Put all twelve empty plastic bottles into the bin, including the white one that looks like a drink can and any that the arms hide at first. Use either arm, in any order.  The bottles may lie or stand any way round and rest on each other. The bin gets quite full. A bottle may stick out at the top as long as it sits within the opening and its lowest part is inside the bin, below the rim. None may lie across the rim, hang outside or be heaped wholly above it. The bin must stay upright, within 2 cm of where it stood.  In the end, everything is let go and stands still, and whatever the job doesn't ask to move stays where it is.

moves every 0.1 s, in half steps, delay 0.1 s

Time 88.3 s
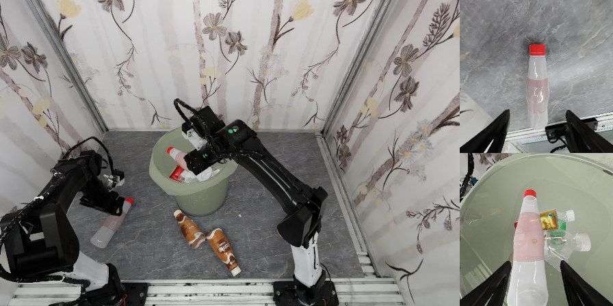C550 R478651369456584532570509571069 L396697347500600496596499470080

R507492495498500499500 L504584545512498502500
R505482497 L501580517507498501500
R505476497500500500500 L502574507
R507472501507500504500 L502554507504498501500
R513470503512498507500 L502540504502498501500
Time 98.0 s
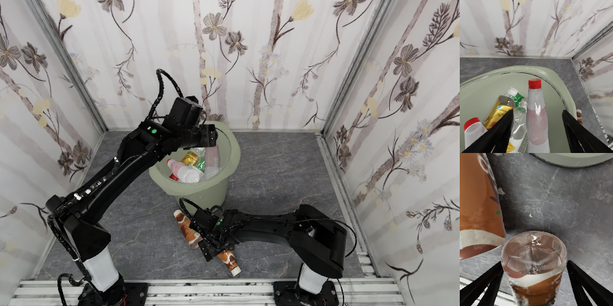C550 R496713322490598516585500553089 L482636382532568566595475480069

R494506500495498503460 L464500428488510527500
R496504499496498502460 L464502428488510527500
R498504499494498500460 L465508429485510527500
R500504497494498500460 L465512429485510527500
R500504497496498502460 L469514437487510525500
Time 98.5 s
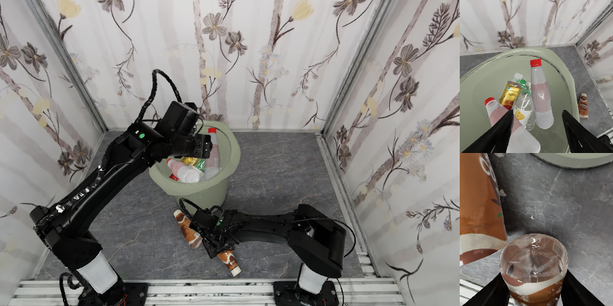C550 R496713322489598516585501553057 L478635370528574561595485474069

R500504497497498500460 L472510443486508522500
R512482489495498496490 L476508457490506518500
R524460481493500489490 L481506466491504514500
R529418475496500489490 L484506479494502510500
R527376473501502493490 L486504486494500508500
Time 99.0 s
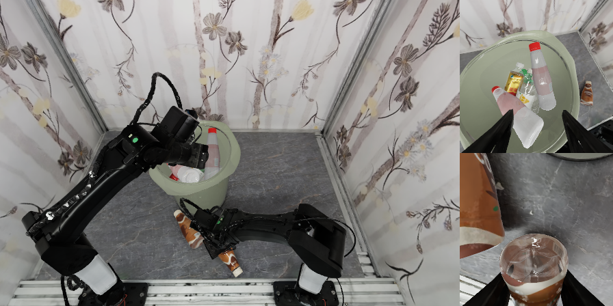C550 R498709320494599512584499554057 L476635363526578557595491470069

R514336480516500509490 L488504490495500506500
R510320482528496516490 L491504492496500505500
R507344485530496517490 L490504494496500505500
R504370493527498518490 L491504495496500505500
R507422501519502511490 L492504494
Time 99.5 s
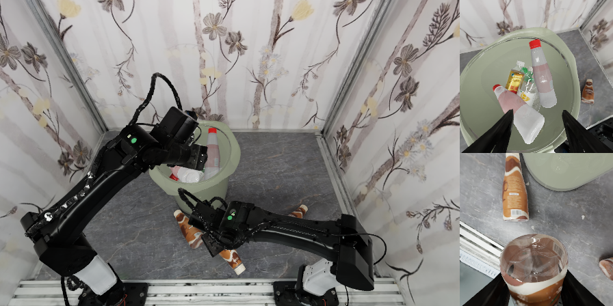C550 R496683317481596522581503558057 L475635362525579556595492470069

R509454505513504506490 L494502498
R510470506510504503490
R506472505509504505490
R503472505509504505490
R503470505508504506490
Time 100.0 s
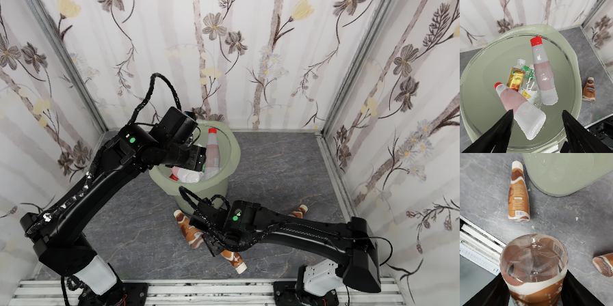C550 R497681317482595524581501558057 L475635361524580556595493469069

R500472506508504506490
R499478504506504505490
R500490503
hold
hold
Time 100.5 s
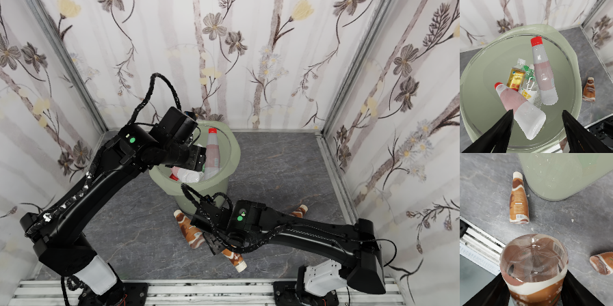C550 R497677318480594528582501557057 L475635361524580556595493469069

hold
hold
R500480506506496502490 L492498494499512502500
R500458513513490503490 L483494486496524502500
R492416525525484508490 L461486475496540505520
R486384532532480514490 L440478465497550503520
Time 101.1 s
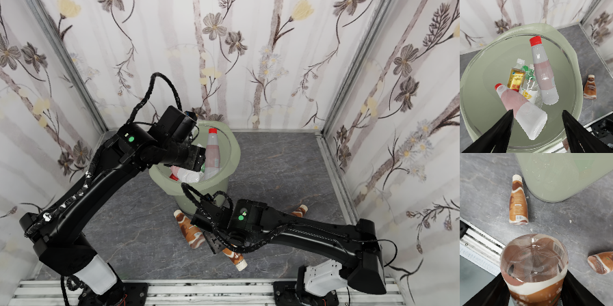C550 R496670320476591533581500559057 L471635362527581553592494461083

R478364542537476518490 L425474450505558504511
R476360548538474517490 L422482437508564506500
R472360558540474515490 L422504422514570514500
R469364568541476513490 L423520417519576521500
R463370578541478513490 L431542411522574529500
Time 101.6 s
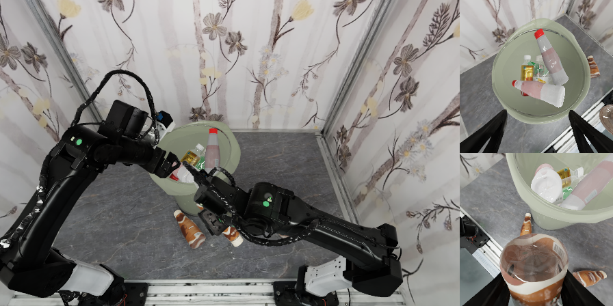C550 R491642328458577548573498568057 L452632353536579550578504437089

R452380585541480513490 L443550413527572533500
R440384593542480515490 L463564417523568541500
R430380598544478519490 L476570425522560545500
R421378606545478524490 L496572442519556549500
R413378613545478530490 L507576451518550557500
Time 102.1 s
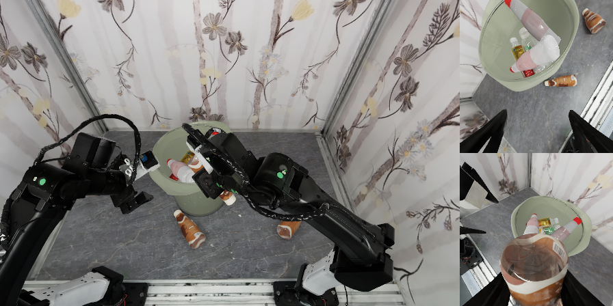C550 R485619346447559561569488571057 L442643336534582547545530416089

R405404619544480534490 L522572461516550558500
R400424622546480536490 L528572466514548558500
R403460619541482535490 L534572471511548556500
R404482615537484534490 L540576474506548558500
R410508607532484530490 L545582475501550558500
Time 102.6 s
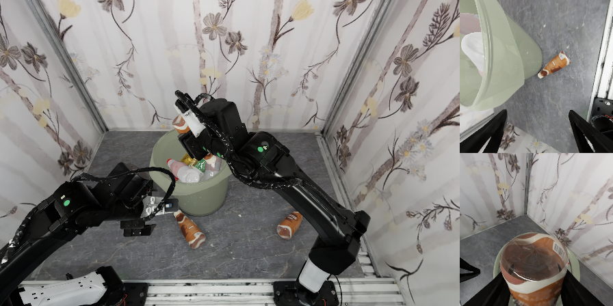C550 R471612371437536569568483571057 L452656326520589542491544411089

R412518601531486529490 L549584473497552560500
R422530593529486527490 L546586476492554559500
R428534586528488526490 L545586478488558561500
R441540573525490523490 L540584487482560558500
R450544563522490521490 L541582495480562559500
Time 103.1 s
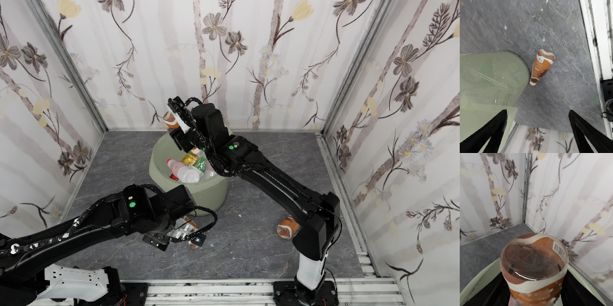C550 R460626387433527569568483572057 L465673323499595531444525421089

R463542544517492517490 L537566505477554549500
R473536532517492514490 L534556510477548540500
R480526520514492512490 L521542510479532532500
R487520512511492509490 L512534507481522523500
R488508511511494509490 L501520498484512516500
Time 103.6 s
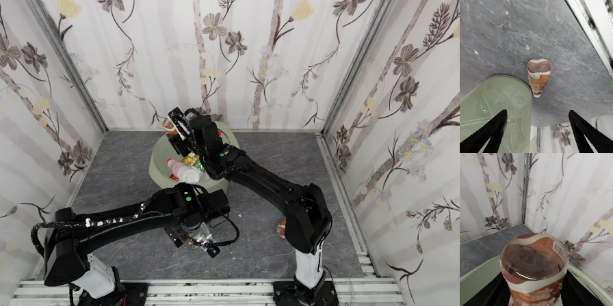C550 R458636391432524569567483572057 L474682327487596525424506436089

R488500508509494508490 L489512491488504511500
R488496508509494508490 L483508486489502509500
R488494508509494508490 L482508485489500509500
R488494508508494506490 L482508485489498509500
R488496508508494506490 L482508485491498508500
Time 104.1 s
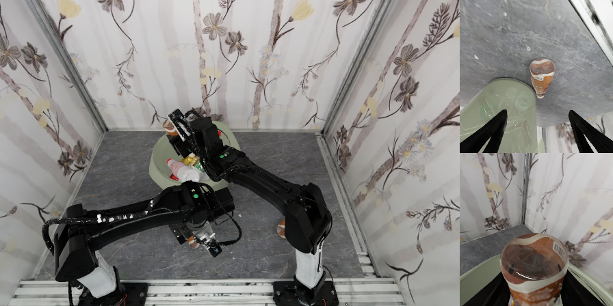C550 R458636391431522569567483572057 L474682328486596524422504438089

R491498508507494504490 L483508486491498508500
R492500506506496502490 L488506490493498505500
R495498503 L491506492495498503500
R497494500 L495506496
R500494500 L497504497
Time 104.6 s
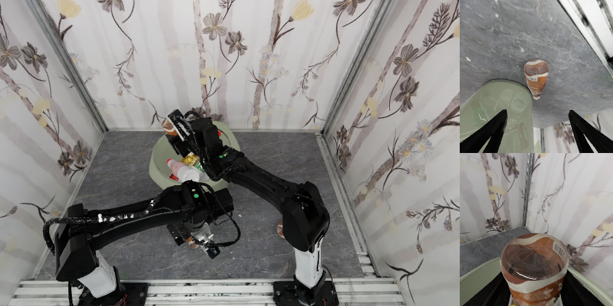C550 R456636392429520568566482573057 L473683326483596521422500437089

L498504499
hold
hold
hold
hold
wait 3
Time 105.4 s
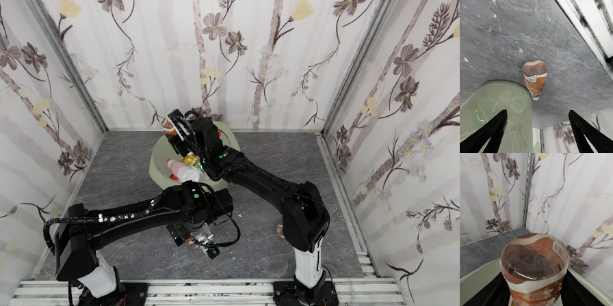C550 R456636392429519568566482573057 L472683326483596520422499437089

hold
R501500498500502500518 L516522500493504489500
R501500498500502500518 L531542500485506477500
R501500498500500500517 L532570506485506474500
L534582513489506473500
R502496494498500499500 L528588513497506479500
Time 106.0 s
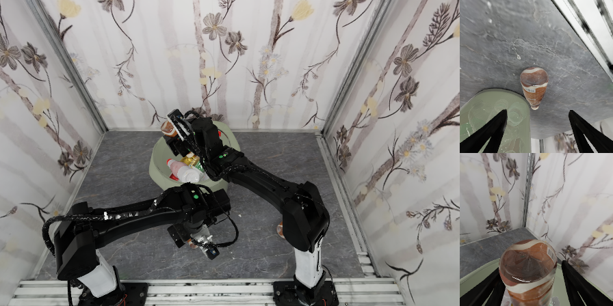C550 R456636392429519568566482573074 L472694326487598512422498437089

R508490491497500497500 L527588512499504483500
R523484488495498491500 L522578511502504488500
R538474485493496484500 L518568510501504490500
R565460479493496474500 L515546507501504493500
R584440471499496467500 L512532505501502493500
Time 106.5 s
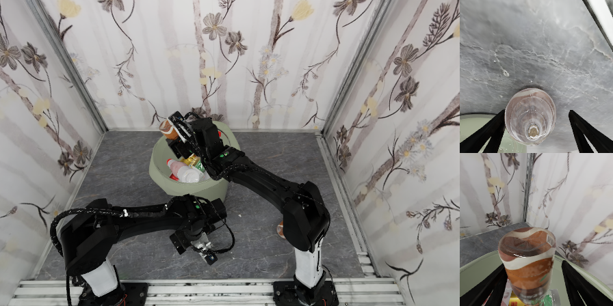C550 R460640393432530567564481574074 L471710325488599509422497437089

R591436457501494462500 L513516506502502494500
R588448446502490457500 L512506505502502494500
R581474440499488452500 L512500505501502496460
R580494439494486448500 L510500503501502496460
R580504439493486450500 L509500502501502496460
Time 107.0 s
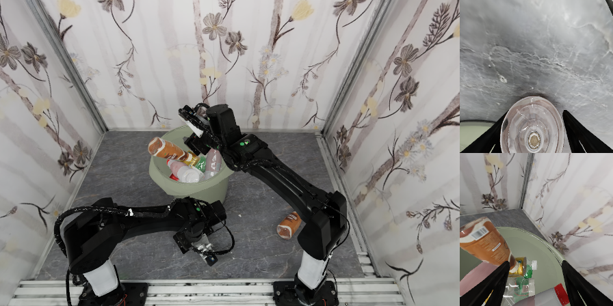C550 R475632387439545565555465576074 L472712326490599510422498437059

R583502439493486450500 L509500502500502497460
R576492441495488456500 L509500502500502497460
R568482447497488463500 L507500501500502497460
R553478458501492474500 L493476486496502502490
R543478468500494482500 L478452474495500506490
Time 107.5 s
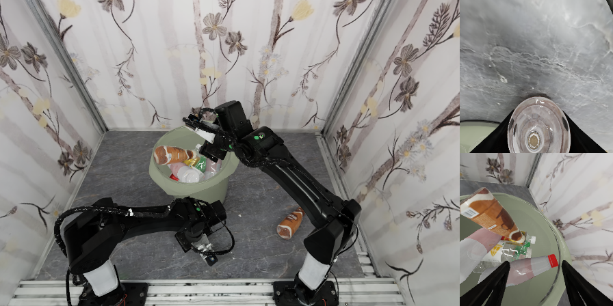C550 R486633379447561559539456581074 L472712326490599510422498438059

R531480476501498490500 L471408460496496507490
R523478482 L466366453500492506490
R517480486 L479334459514484496490
R516478487 L480328465526478491490
R515476489 L483354473527478489490
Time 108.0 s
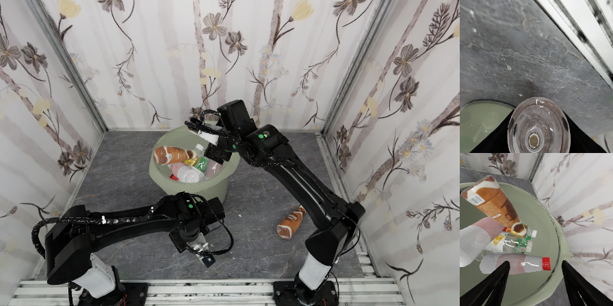C550 R488633378449564557536455582074 L471691320493599512423502436059

R515476489 L490378481526482488490
R513476490 L487424494518486494490
R508480494 L486456501511488499490
R504490495 L485474506509492502490
L489478507510494501490
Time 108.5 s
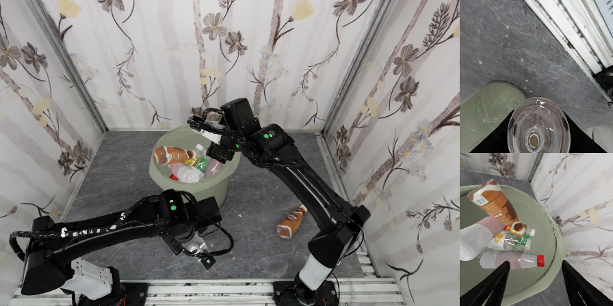C550 R490629376449563559537454581074 L471678316496598519427510432059

R499508502 L494478508510494498490
R499508502 L496478507510496498490
R497506503 L496480505508496496490
R496506502 L497484503505498497490
R497506503 L496490502
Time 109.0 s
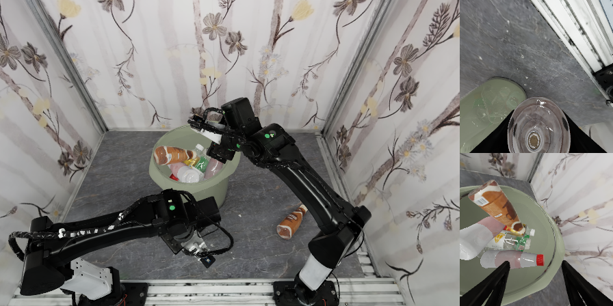C550 R490629376449563559537454581074 L470676317496597522429513431059

R497506503 L499496502
R497506503
R497506503
R497506503
R499506502
R499504502
R499506502
R499506502
R499506502
R499504502
R499504502
R499504502
R499504502
R499504502
R499504502
R499504502
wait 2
